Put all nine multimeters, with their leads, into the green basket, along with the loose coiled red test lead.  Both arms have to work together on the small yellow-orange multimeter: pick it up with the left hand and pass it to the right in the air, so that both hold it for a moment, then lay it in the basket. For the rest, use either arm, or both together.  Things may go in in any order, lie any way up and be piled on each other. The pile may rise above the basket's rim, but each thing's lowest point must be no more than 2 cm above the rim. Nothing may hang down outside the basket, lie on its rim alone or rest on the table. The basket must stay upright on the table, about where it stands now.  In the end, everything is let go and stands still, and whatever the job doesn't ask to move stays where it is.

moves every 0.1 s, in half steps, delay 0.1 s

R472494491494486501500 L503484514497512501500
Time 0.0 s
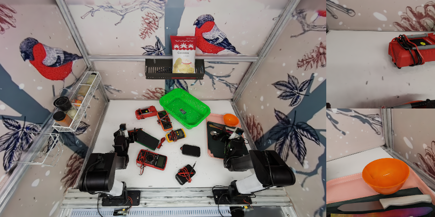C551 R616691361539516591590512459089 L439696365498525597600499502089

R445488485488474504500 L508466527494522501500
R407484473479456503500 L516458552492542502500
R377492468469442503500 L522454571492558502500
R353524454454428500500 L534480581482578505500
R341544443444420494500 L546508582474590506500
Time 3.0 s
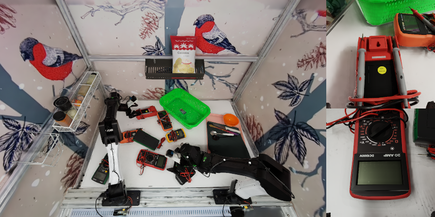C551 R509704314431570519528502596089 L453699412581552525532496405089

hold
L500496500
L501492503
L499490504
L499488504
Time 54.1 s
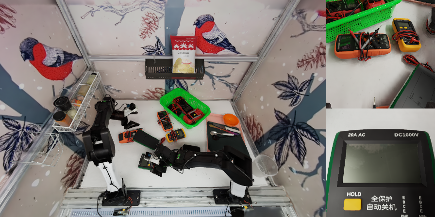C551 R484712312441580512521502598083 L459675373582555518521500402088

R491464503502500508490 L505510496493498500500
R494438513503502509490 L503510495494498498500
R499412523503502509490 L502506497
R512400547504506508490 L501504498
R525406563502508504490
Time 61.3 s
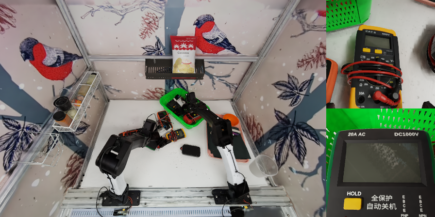C551 R528708421447571547567501574083 L510711357578558524534494406081

R500494500 L535520526509500497500
R500492500 L538514530511498495500
R500494500 L536516529511498495500
R500492500 L534518528509498497500
R500494500 L523506523508498496500
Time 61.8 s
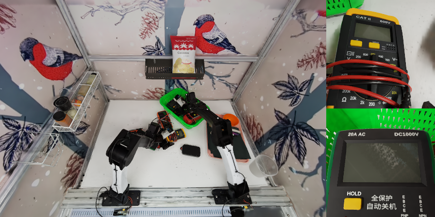C551 R528708421447571547567501574083 L515718360578557525534495406081

R500494500 L512500518
R500494500 L505492513
R500494500 L504492512
R500494500 L503494509
R500494500 L503492509
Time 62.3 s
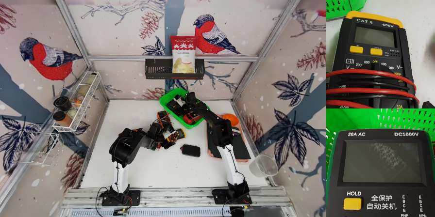C551 R528708421447571547567501574083 L517719361578557526535496406081

R500494500 L504494508
R500494500 L503494507
R500494500 L502496504
R500494500
R500494500
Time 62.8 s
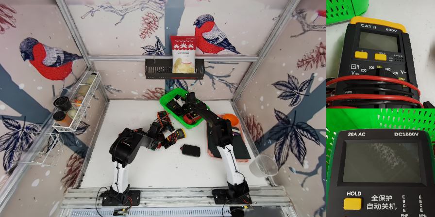C551 R528708421447571547567501574083 L517718362578556527535497406081

R500494500
R500494500
R500494500500500500514 L500500500499502502460
R500494500500500500507 L500500500499502502460
R499496502500500500506 L499502497499502502460
R498504499 L499502494500502500460
R502526494 L499502497500502500460
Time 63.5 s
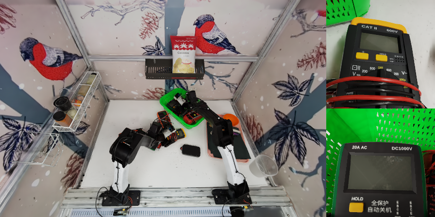C551 R527702423446568549567499574088 L517718362578556527535497406066

R503540492492500497500 L499502497
R503540492492500497500 L499502497
R501540491492500497500 L501502496
R511522483492500497500 L501502496
R519504479494500498500 L501502496
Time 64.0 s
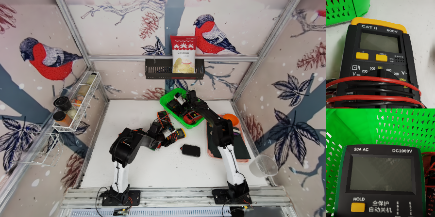C551 R528704422447570548567500574088 L517718362578556527535497406066

R528476473 L492488480
R532436474 L486474464
R546398468508500503500 L483458457
R555384462508498503500 L484440460
R565400469507492504500 L493424478
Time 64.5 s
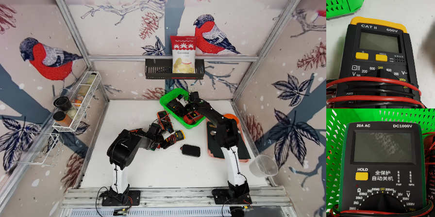C551 R535698415448572547567501574088 L514717357577558525535495406066

R570422482504486505500 L500414493505500496490
R577448497503474507500 L504428498508500496490
R582464504500466507500 L505444503508500496490
R565462496500458510500 L509454508509500494490
R547482481498456511500 L511456512512500493490
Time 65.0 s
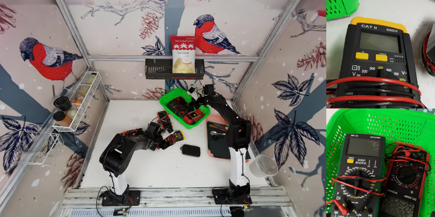C551 R552679419440564548559495580088 L513712354576561524535493407066

R521502437489452509500 L512452515513500492490
R505502407486450510500 L513450516514500493490
R485482372486448510500 L508422517513502492490
R479454348491448510500 L499402516512504493490
R471432333495450511500 L472392513507512493490
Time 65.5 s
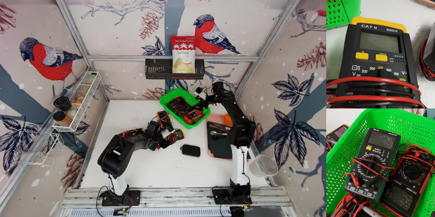C551 R555678405428564527536502593088 L514703356578557526534497406066

R467412331499454512500 L448396506502522494490
R462424353500462510500 L434422511495526497490
R459450375496468509500 L440444510492530497490
R446486408493476507500 L470462516488536499490
R441510434489482505500 L495478525486542500490
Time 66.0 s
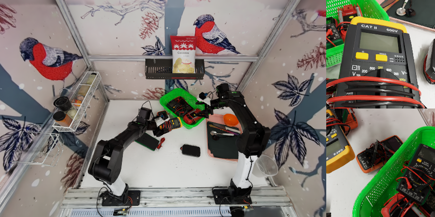C551 R550665381421560513515499599088 L505680366582552523525504403066

R442522461491488503500 L522502539482544502490
R443520481495494504500 L535516541479544505490
R462508491 L543528526478542504490
R480500494 L544532510477540506490
R493490496 L534540489476534503490
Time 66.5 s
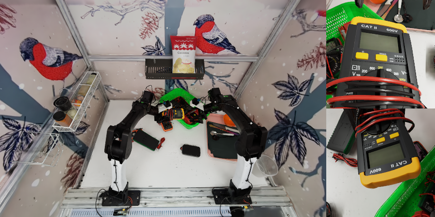C551 R541670377420560506509502600088 L512675382583555506502507400066

R496490492 L526546476476528503490
R498490489 L511544466476518500490
R496492488 L503538471477512499490
R498492489 L501528474478508497490
R497496491 L505524479482506495490
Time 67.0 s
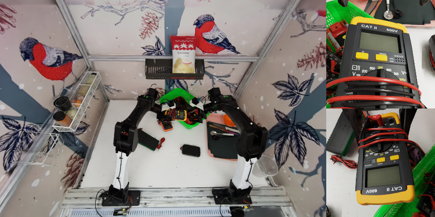C551 R541669377420559508511501599088 L515678382581558496492504400066

R497500493 L505524482482506495490
R497502493 L505526482482504495490
R497502493 L503526485483504496490
R498502496 L502518489488502497490
L500510493492502497490
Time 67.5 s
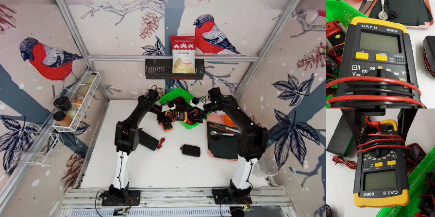C551 R541669376420560507511503599089 L516680380582556491490498401066

L499502494
hold
hold
L497504501
L497504501
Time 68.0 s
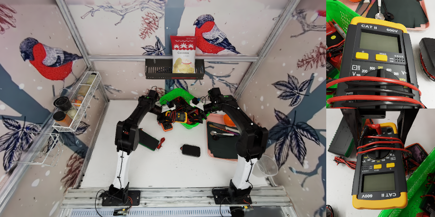C551 R541668376420559506510503599089 L516681379583555489489497401066

hold
R482514502
R463526501
R452536504502502501500
R448538509
R456528519507506500500
R463520526510508500500
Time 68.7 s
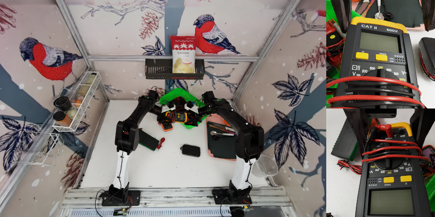C551 R531675373419558503508507599089 L516681379583555489489496401066

R466520525508508498500
R472526524507508497500
R484520523505508496500
R494518523505508496500
R503518521503506495500
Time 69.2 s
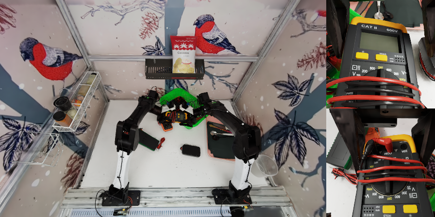C551 R526676374418557505509505599089 L516681379583555489489496401066

R504520519503506495500
R503520517503506495500
R503518517503506495500
R503518514502504494500
R503512509
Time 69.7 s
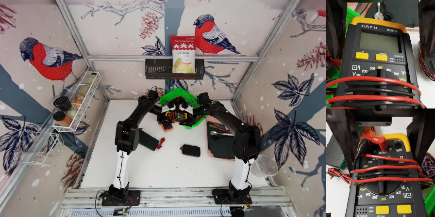C551 R526677376419558507511503599089 L516681379583555489489496401066

R501510506
R499506504
hold
hold
R499494502
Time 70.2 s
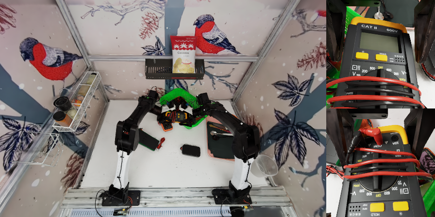C551 R527679376420560508512504599089 L516681379583555489489496401066

R499494502
R499494502
hold
hold
hold
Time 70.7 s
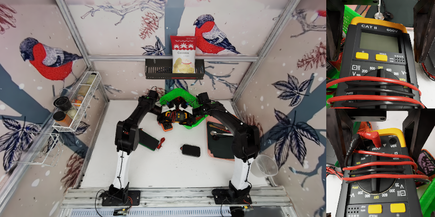C551 R527678377420560508512502599089 L516681379583555489489496401066

hold
hold
R499502497499500502460
R499500497499500502460
R499500497499500502460
R501502498500500500460
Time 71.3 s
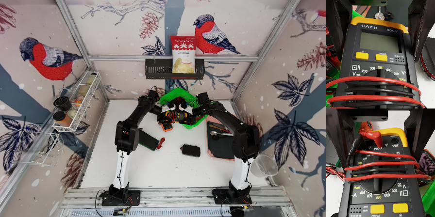C551 R526679376420560508512503599071 L516681379583555489489497401066

R501500498502500501460
R501500498502500501460
hold
hold
hold
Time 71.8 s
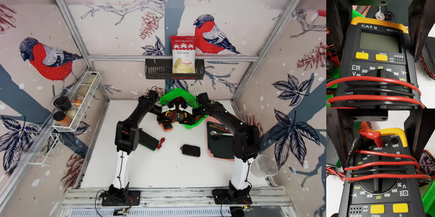C551 R526679377420559508512503599071 L516681379583555490489497401066

hold
hold
R503498499 L501496498
R503496499 L501496498
R503496499 L503496499
R503496499 L501496498
R501496498 L501496498
R501496498
R503496499 L501496498
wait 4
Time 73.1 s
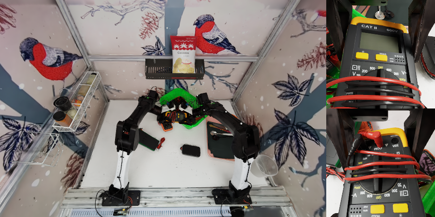C551 R526679376420559508512503599071 L516681379583555489489497401066

hold
hold
hold
L500498500500498500524
L500498500500498500524
L500500500499498502521
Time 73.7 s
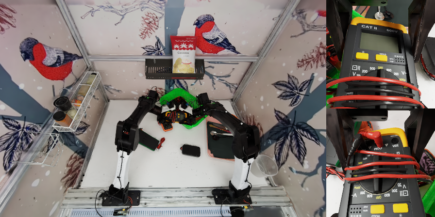C551 R527680376421560508512504599071 L516680379584553488489496401088

R496494502 L496504502
R495492504 L494506501503498507500
R495492504 L493506503503498507500
R495492504 L493506503503498507500
R495492504 L495504504503498507500
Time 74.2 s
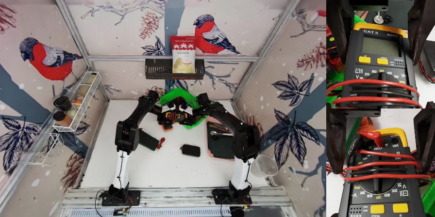C551 R527680376421561507512504599071 L516681379584553488489496401088

R495494504 L483490503
R496494502 L472474503
R497496501 L460456502
R498496499 L451446505
L430440496
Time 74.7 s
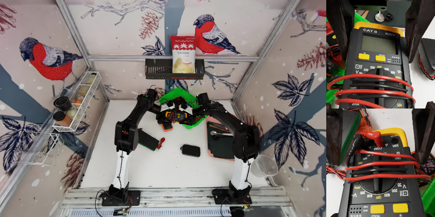C551 R527679377420560508512502599071 L512675380583555491491498400088

L417442483
R522486503497502501490 L411468467492504504500
R546476507497506501490 L414490456490504508500
R557472534498518503490 L407528442488506521500
R564468563502528504490 L397544431495508533500
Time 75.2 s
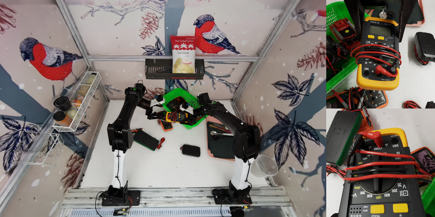C551 R531679378420559509515505599071 L495667378581558493493498400088

R561466606506546506490 L382564425501516544500
R558468643509562508490 L367580425507524553500
R560480678510576509490 L365598433511536556500
R566500702510586509490 L365610435511544558500
R565524703506586509490 L390606445511546551500
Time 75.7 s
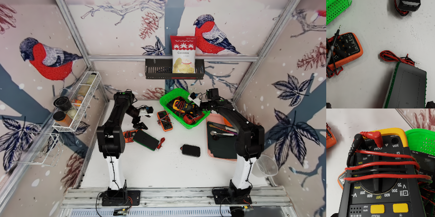C551 R542673400424553537546504589071 L472681364559579486483496402088

R565534693507584507490 L411596457512546542500
R556536656508570506490 L447578474513536531500
R550530623511556502490 L471566485511526519500
R538512583512540501490 L486542495509516511500
R531498562513528499490 L492522502506512506500
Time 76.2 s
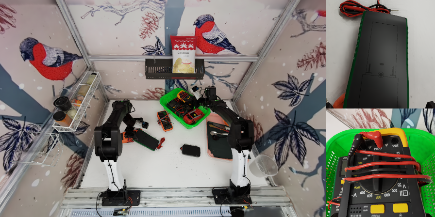C551 R549682422439552560573508568071 L462696358541589481466496406088

R524490547514520497490 L495506504503508502500
R521490541514516497490 L498502499502506501500
R520492538512514496490 L501500496
R520494535511512495490 L499500494
R518498531509510497490 L500500493
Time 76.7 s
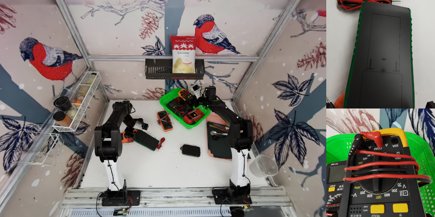C551 R550681426442550564576506564071 L461697359539590483464498407088

R513502521505508496490 L500500493
R508506510 L502500494
R502502504 L502500494
L502500494
R497496498 L501500496
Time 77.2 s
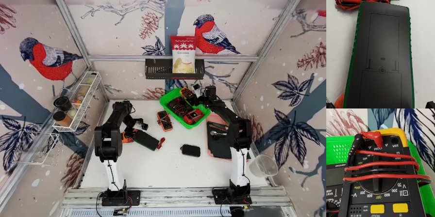C551 R553681429446549568579503561071 L461697359539590483463498407088

R495500497
R495502497
R495502497
R498502496
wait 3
R493532507495498497490 L512510496499506502500
R484562516490498493490 L524520492499512502500
R481588521488500492490 L531532490501512503500
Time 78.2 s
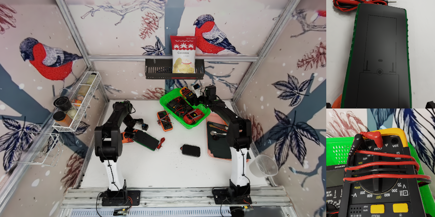C551 R552684431446550568579503561071 L464697357538590480460497409088

R480606518487500491490 L529544489499508502500
R481596507490500493490 L515538496
R484568506496498495490 L503522507
R487540505 L499512512
R490530508507498497490 L497510508
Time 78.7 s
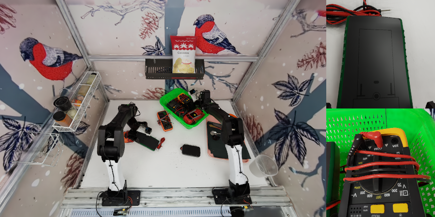C551 R550700432448556564580506560071 L467701355537590478456496410088

R491522506506498499490 L498510506
R492524502 L498510503
R492526497 L498508503
R493522496 L498506503
R493520496 L499502502
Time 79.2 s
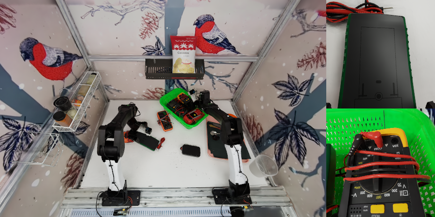C551 R550700434447554566580504561071 L467702356537591479457497410088

R493518496
R493516496
R495510497
hold
hold
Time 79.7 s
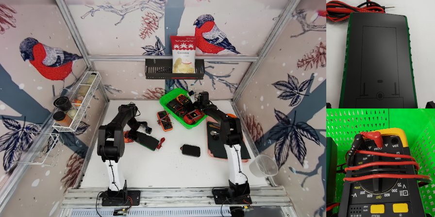C551 R549703433447555564579504561071 L467702356537591479457497410088

R503496502
R503498502
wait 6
L507512497
L513522495
L516532494
L522534496
L524534497
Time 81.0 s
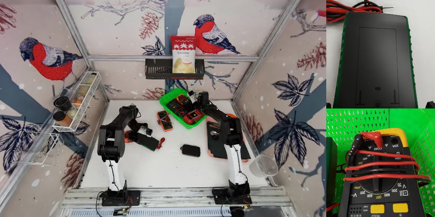C551 R549703433447555565579504561071 L468706354537590478457495410088

L523532498
L522530500
L522530500
L517520504
L513512506
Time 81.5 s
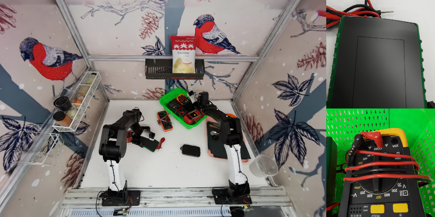C551 R549703433447555565579504561071 L472712352536591477457495410088

R500496500 L508504510
L506502509
L506502506
L506502506
L506502506
L506502506
L504502505
